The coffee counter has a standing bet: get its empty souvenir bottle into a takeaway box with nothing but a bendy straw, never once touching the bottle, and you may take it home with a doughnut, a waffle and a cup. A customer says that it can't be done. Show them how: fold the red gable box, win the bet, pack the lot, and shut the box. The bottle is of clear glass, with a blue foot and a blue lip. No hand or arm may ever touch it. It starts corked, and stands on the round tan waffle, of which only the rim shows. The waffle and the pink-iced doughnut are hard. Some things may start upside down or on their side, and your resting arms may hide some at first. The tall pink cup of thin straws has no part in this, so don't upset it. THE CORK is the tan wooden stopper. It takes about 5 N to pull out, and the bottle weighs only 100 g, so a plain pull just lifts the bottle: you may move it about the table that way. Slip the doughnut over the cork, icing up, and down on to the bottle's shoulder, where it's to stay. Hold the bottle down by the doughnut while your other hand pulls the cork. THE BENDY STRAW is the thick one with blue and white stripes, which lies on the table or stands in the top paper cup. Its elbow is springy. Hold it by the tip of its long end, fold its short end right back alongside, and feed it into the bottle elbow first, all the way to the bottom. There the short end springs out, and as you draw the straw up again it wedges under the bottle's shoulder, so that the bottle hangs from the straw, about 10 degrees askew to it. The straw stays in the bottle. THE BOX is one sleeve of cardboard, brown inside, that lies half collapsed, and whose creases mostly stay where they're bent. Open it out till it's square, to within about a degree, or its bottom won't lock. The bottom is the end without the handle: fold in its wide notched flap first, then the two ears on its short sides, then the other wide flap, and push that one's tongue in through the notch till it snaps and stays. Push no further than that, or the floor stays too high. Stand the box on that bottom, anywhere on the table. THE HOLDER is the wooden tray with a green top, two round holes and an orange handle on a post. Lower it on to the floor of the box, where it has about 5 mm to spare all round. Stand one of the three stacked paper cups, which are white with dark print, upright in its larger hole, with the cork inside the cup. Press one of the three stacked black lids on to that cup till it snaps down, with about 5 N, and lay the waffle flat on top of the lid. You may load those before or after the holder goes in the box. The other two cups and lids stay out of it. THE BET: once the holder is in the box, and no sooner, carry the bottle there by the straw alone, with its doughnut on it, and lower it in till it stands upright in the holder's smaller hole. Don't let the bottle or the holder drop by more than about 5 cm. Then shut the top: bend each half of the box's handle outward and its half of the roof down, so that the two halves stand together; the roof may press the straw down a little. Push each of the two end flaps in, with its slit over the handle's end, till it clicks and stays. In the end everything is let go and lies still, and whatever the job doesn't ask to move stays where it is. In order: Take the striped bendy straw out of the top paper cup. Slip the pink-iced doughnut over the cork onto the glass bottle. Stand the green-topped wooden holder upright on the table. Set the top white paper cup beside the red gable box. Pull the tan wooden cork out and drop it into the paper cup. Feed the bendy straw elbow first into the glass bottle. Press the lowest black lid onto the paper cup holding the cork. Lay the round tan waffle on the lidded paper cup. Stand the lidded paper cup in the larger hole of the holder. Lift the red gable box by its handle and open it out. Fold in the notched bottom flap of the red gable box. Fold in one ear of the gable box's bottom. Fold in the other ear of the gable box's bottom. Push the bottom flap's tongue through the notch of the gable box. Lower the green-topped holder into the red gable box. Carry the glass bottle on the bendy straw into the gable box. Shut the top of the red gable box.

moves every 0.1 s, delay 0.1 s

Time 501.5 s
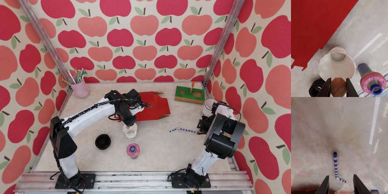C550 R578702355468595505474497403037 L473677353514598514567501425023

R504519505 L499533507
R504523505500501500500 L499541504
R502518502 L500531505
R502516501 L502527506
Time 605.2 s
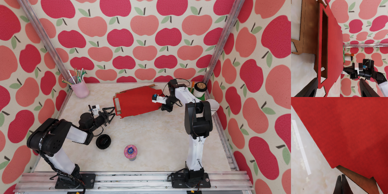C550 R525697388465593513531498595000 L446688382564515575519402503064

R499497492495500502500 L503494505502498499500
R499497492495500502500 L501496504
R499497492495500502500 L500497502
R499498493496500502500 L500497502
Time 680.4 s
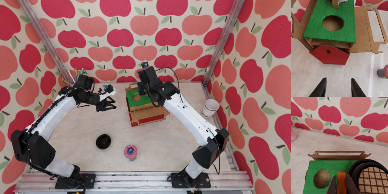C550 R494630383485557581598500519014 L452657372575562523528500404037

R502490506505499505490
R501491506503499505490
R500494507502499504490
R498503510499499503490
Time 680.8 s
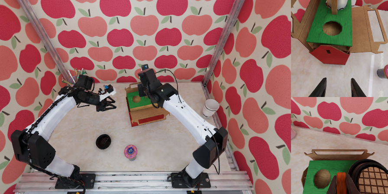C550 R495634384484558580598500519014 L452657372575562523528500404037

R496514514495499501490
R496526513495499501490
R496532510496499501490
R498518504
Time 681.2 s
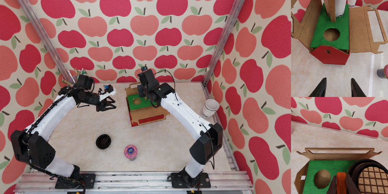C550 R494643387485564575598500520014 L452657372575562523528501404037

R497515504502500503490
R497515505504500504490
R497512505504500505490
R498514504504500505490
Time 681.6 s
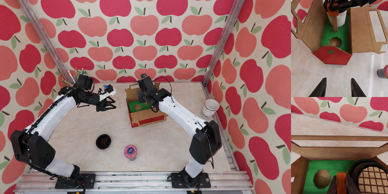C550 R494656387487568572598498520014 L452657372575562523528501404037

R497511505505500505490
R497507506506500506490
R497505506506500505490
R496502507506500506490
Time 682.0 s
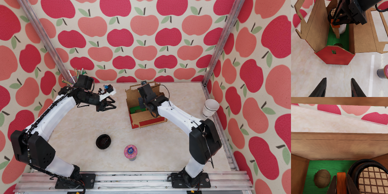C550 R494668386487570570598498520014 L452657372575562523528501404037

R496501507506500505490
R496495507506500505490
R496494507506500505490
R496495507505500505490
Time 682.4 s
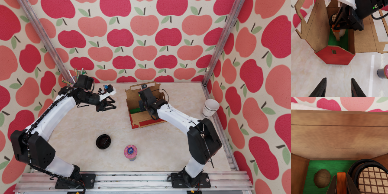C550 R494673386486569571598498521014 L452657372575562523528501404037

R497497506505500504490
R497495506504500504490
R498496505503500503490
R499499504503500502490
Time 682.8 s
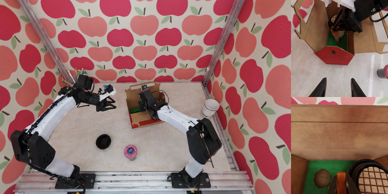C550 R494674387485567572598500521014 L452657372575562523528501404037

R499502504503500502490
R499505503
R500506502
R500506502
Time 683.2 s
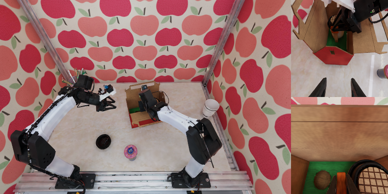C550 R493674388484565574598501520014 L452657372575562523528501404037

R501506501
R501506500
R501506500
R501506500
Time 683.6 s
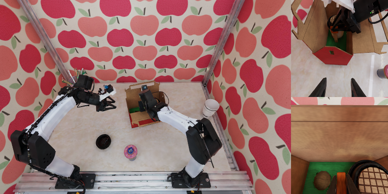C550 R493674388484564575598501520014 L452657372575562523528501404037

R501506500
R501506500
R501506500
R501506500498500500515 L510499501
R501506500498500500515 L521499501
R501506499498500500513 L529498503
R501504499 L532498506501497501500
R502489495499500501500 L519500511501495501500
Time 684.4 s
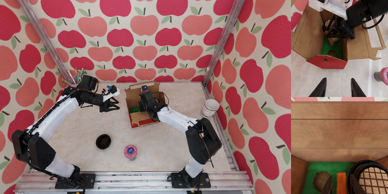C550 R493675388484564575598501520027 L459656369577561520525500403037

R504475491500500501500 L507501514501494502500
R505461487501500502500 L500502515501494502500
R505461487 L497503515501495503500
R503454482502498502500 L498504514501496503500
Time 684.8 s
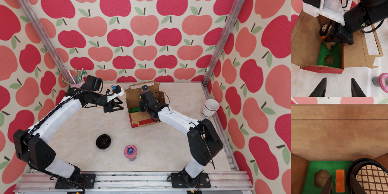C550 R494672387484564575598502520027 L463655369577561520526499403037

R502456475500497500500 L498504513501496502500
R501461471498496499500 L497505512501496503500
R496467463498492498505 L497505512501496503500
R494476456498489498505 L497506512501496503500
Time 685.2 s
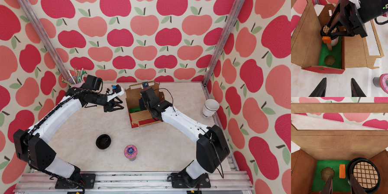C550 R494661382480562576597503523028 L463655369577560521526500403037

R492484450497486497500 L498506511501496503500
R495491460496489496500 L498505511501496502500
R496497460496488495500 L498505511501497502500
R495499457496487495500 L498506510501497502500
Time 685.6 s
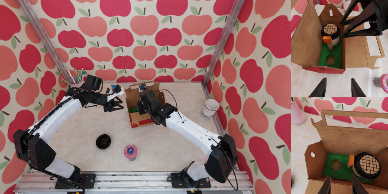C550 R490654370472561574594503533032 L463654370577560521527500404037

R493498449496484495500 L498506510500497503500
R496495459497487496500 L497506510500497503500
R498495460497487496507 L497506510500497503500
R498499458497486496507 L497506510500497503500
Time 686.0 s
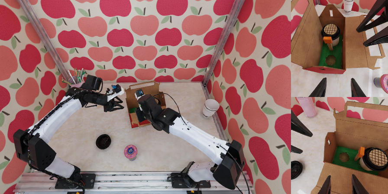C550 R487653359463562569589502545033 L463654370577560521527500404037

R496501449497483495500 L497506510500497503500
R499499459497487496500 L498506510500497503500
R499499459497487496500 L498505508500497502500
R499503458497486496500 L498503506
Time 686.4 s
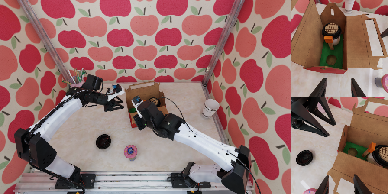C550 R485652347455563563582502557038 L463655371576561522527500404037

R498506449497483496500 L498501504
R502505461498487496500 L498501504
R502505462498487496500 L498501504
R501508460498486496500 L498501504
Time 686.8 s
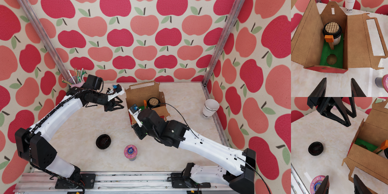C550 R483652335447564556574502568038 L463656371576562522528500404037

R499513452497482496500 L498501504
R498521455497484495500 L498501504
R497525463497487495500 L499501503
R495527471497490495500 L499501503
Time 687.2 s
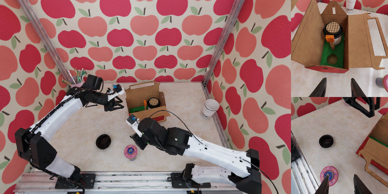C550 R481656323440566546563502578038 L463656372575562523529501404037

R495524483498494496500
R494517492498497498500
R493514497499499498500
R494512497
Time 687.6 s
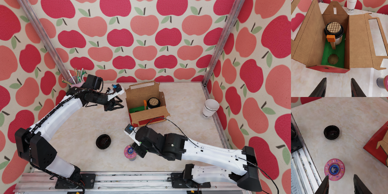C550 R480665318441570541557500582038 L462656372575562524529501404037

R495510497499499498500
R497508498
R497507499499500498500
R498508498
